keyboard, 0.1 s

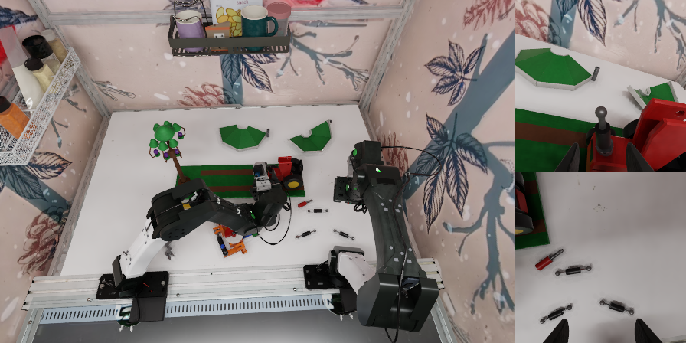R 269 729 402, 4 94 34, 99 1 -14, 53. L 40 797 523, 5 16 99, 95 -32 0, 39. Camera 893, 0 83 55, 100 0 0

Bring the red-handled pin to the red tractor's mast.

L> d7 r6 s7 k1 e6 j2
